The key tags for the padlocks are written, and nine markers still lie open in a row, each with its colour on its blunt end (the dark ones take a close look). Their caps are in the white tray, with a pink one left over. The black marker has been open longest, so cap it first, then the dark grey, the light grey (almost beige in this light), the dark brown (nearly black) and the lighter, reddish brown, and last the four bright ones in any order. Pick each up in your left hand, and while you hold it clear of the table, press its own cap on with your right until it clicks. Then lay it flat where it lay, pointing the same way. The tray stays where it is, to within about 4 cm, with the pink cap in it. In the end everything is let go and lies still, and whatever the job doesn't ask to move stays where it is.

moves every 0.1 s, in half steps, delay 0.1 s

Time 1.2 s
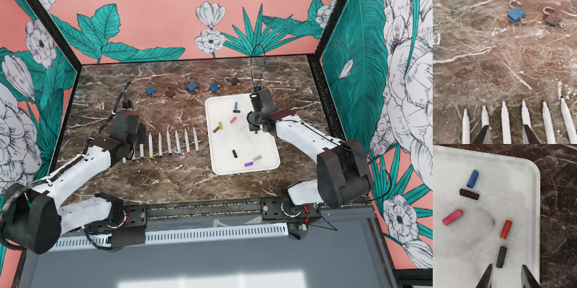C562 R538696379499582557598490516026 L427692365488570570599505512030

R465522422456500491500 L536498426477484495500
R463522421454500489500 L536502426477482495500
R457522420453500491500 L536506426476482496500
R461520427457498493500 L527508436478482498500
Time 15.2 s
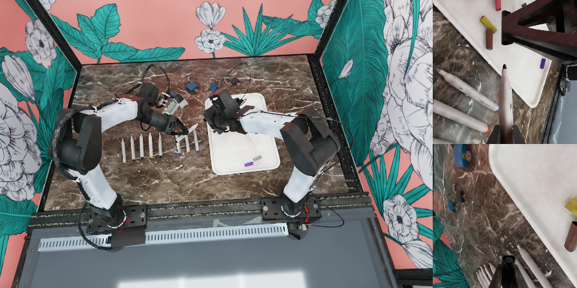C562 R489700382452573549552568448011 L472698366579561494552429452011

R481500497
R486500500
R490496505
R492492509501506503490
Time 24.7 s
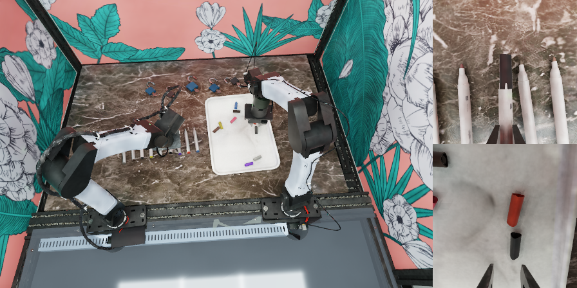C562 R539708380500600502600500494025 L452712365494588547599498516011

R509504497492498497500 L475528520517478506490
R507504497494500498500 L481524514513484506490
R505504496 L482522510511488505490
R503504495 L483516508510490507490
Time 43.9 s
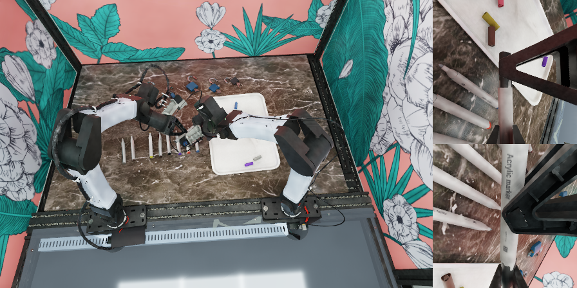C562 R480698378450572548449431551010 L471698366578563494553430452011

R498498499502502501517
R498498499502502501517
R500498500502502501514
L500502496
L500504493
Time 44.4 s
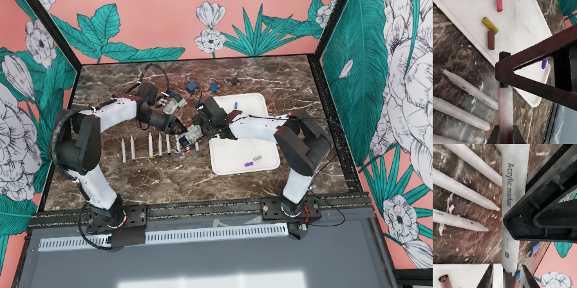C562 R479697378449571549450430551025 L471697367578562495552430450011

R504502498 L499504494
R508498495 L499504494
R512494493 L499504494
R528480490 L492504487
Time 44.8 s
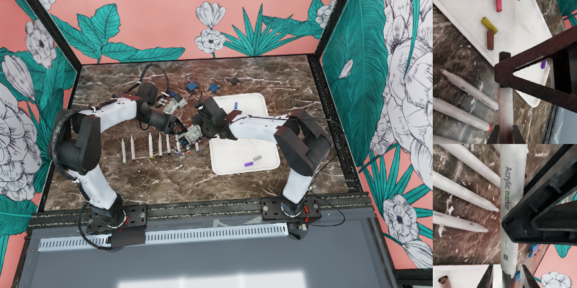C562 R479697378449571549450430551025 L471697367578562495552430450011

R543464485 L484504480
R567462474489504491500 L473506475499492513490
R580468468478508483500 L462502478501482524490
R595490459468510477500 L452502486504474534490
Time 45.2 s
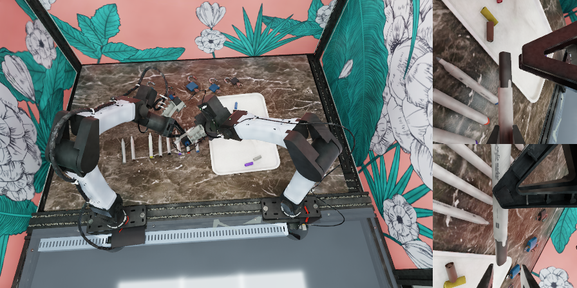C562 R484692375451573548450431553025 L469698362577564495554431453011

R600502453463512476500 L444510495504468538490
R587504454468510479500 L447520501500470536490
R588504449470508480500 L443526504500470536490
R589506448469508482500 L439526506500470536490
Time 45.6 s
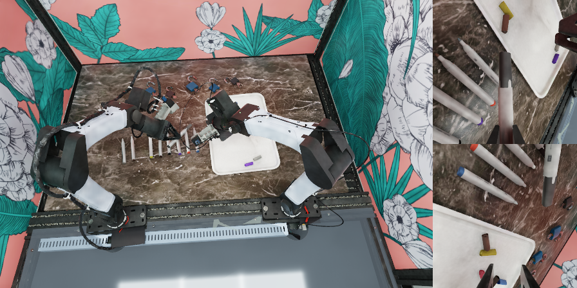C562 R497693371461583540447445565025 L463697361568573506568440458011

R590506449470508483500 L436524506503470535490
R594514444470510480500 L432522509504470534490
R597524439468508479500 L431522508504468534490
R600532434466508478500 L428524508504468534490
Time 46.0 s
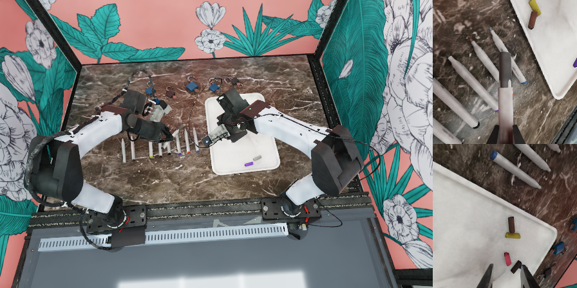C562 R508693367469589533448455573025 L455698360557581515580449467011

R603540433466510475500 L428524508506468535490
R601540432466508475500 L424524510508466536490
R594540432466506475500 L426522512508468536490
R593544434466506475500 L424522515510464535490
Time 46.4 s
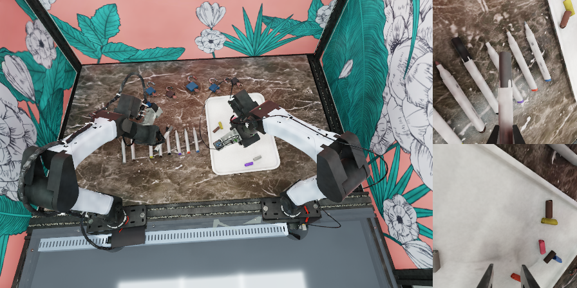C562 R521698361480595523451469582025 L447701359544587523589461477011

R591548433464506474500 L420520517512462536490
R581542438468506477500 L427520517513466532490
R577546440467506474500 L423518524516464534490
R575552439464508472500 L418520528519460536490
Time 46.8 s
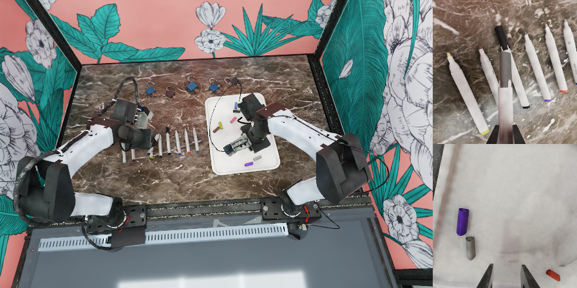C562 R531703356489598513454483587025 L438704358530591530596473488011

R563544448467506474500 L415524528522456540490
R548530455474502478500 L417526529523452541490
R533512464483500486500 L427526531528452542490
R529508466486498489500 L438526534530450541490
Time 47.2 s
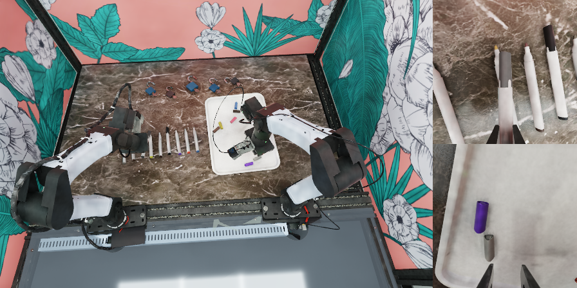C562 R536708354495600506456492590025 L428710358509592538599488505011

R527508465486498489500 L450522537531456532490
R527508465486498489500 L454520542530460524490
R525506469487498491500 L459518540524470518490
R518504476490498493500 L471516534517480514490
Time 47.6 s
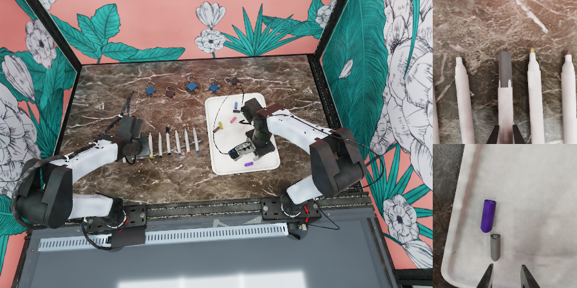C562 R537709352498600503456496590025 L424715359494589545598497519011

R511500486493498496500 L478508531516486513490
R505500492 L481506526514488511490
L481502521511490512490
L481500519510490511490
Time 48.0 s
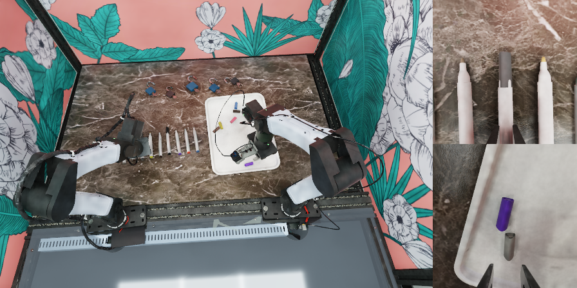C562 R539709350500600500455500589025 L424717361492587548598497521011

L483500515508492510514
L482500512507492512513
L482500512507492512511
L481500511507492512500
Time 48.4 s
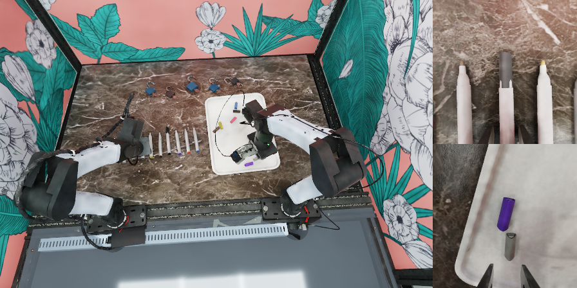C562 R539709350500600500455500589025 L423717361492587549598497522023

L483498511505492510500
L488498507505494508500
L492496505501496506500
L495490504
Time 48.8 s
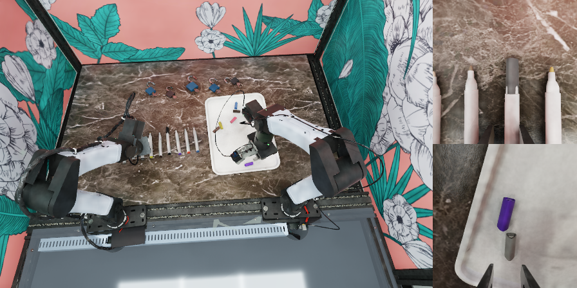C562 R539709350500600500455500589025 L422717362487586550597500525023

L499476502
L501462503
L501448503
L502438504
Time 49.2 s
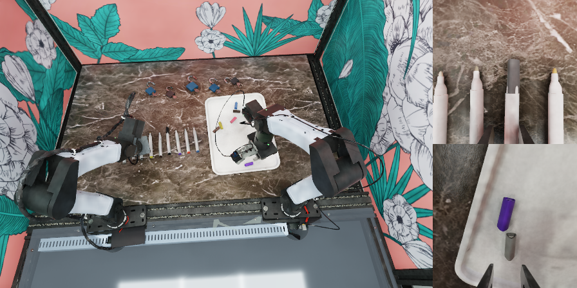C562 R539709350500600500455500589025 L421714363486585551597501525023

L484448485498500499507
L465460466496500500507
L452478450493502500500
L452494445489504498500
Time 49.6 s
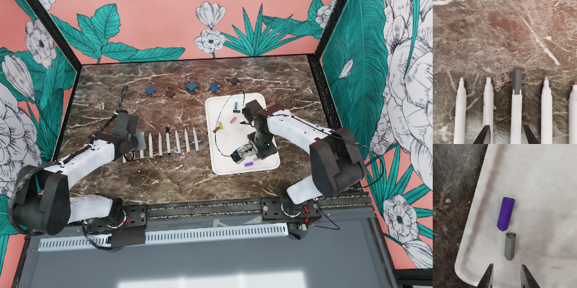C562 R539709350500600500455500589025 L417705362484582554596500528029

L463512443485508497500
L478516453485510497500
L486514462488512497500
L492514468491512496500
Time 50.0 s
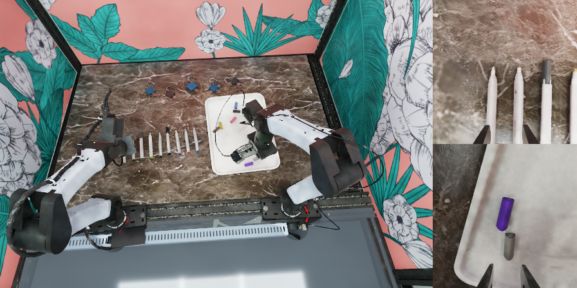C562 R539709350500600500455500589025 L410706356483584551596501529029

L492514471492510495500
L496512476493510496500
L497512479494508494500
L497510479494508494500
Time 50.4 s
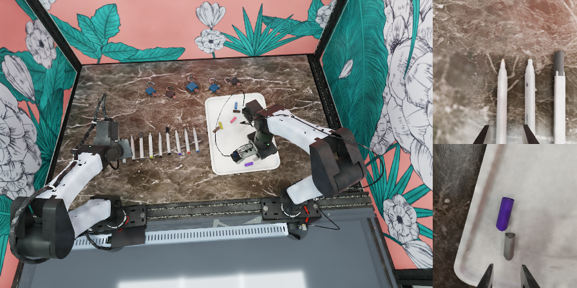C562 R539709350500600500455500589025 L408708353484585550596502528029

L497510479496508495500
L501506484496508495500
L508506488496508495500
L508504491496508495500
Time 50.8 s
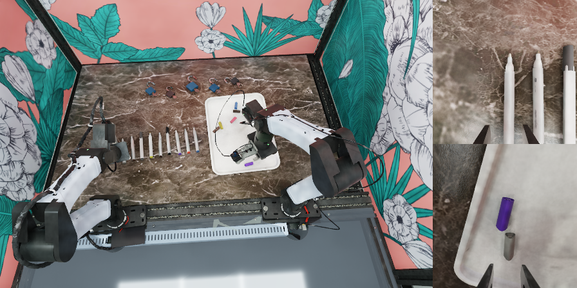C562 R539709350500600500455500589025 L406708352484585550596502528029

L508504491496506495500
L508504491496506495500
L508504491496506495500
L507502493496506495500
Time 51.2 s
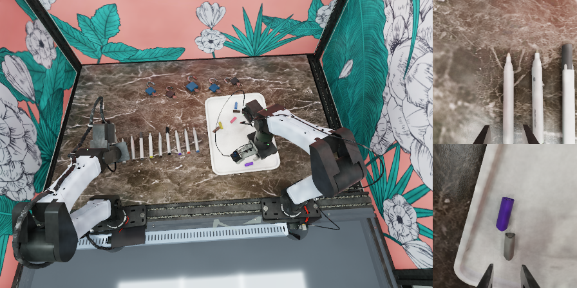C562 R539709350500600500455500589025 L406709351485586549596501527029

L506502494
L503502495
hold
hold
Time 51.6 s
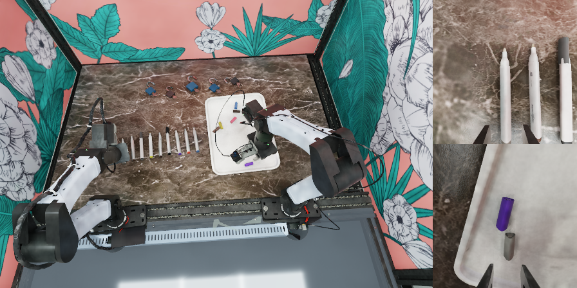C562 R539709350500600500455500589025 L407709350488587548597500525029

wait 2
R497508505 L497506512502500501500
R495518508503500502500 L496512521504502500500
R495526508 L494518527
R497532505 L495518533507502500500
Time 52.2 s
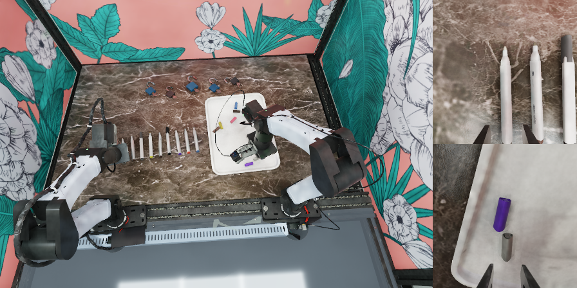C562 R539710350499600501455498589025 L407711351488588547597500525029

R496530507 L498514537509502501500
R498530506 L498512537509502501500
R497522505 L498504529509502501500
R498522503 L497504527509502501500
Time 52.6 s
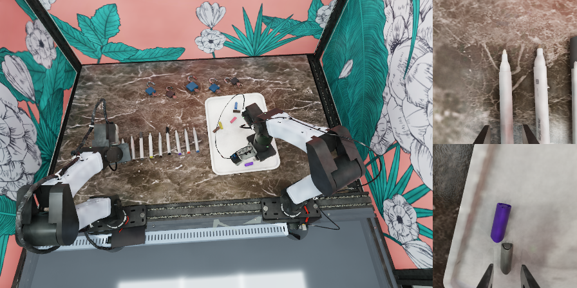C562 R539714351499600502455498589025 L406715353488588546597501524029

R498520503497500498500 L498506522509500501500
R500518500 L500506519507500500500
R501518498 L500508514507500500500
R502516497 L500506514507500500500
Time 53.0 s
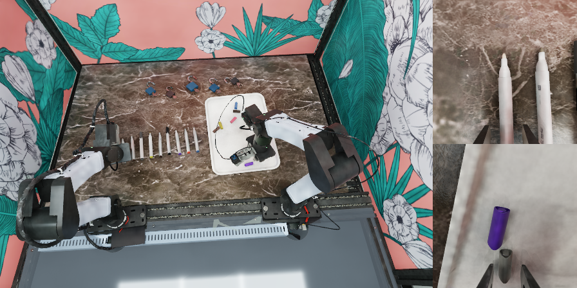C562 R539716351499600502455498589025 L406716354488587547597501523029

R502516497 L500510512
R501512498 L499510509503500499500
R500508500 L499504509
R501508498 L500506507
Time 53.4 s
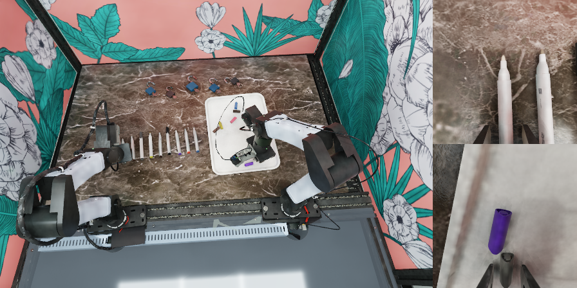C562 R539717351499600502455498589025 L406717355488587549597500523029

R501508498 L501506503
R501508498 L501506503
R501506498 L501506503
L501506503
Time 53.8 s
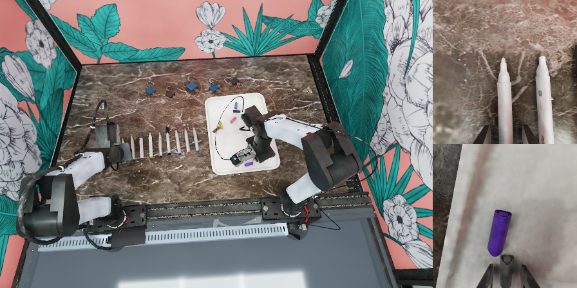C562 R539717351500600501455499589025 L406717356488586549597500523029

L500506500
L501504498
L500506496
L502504494
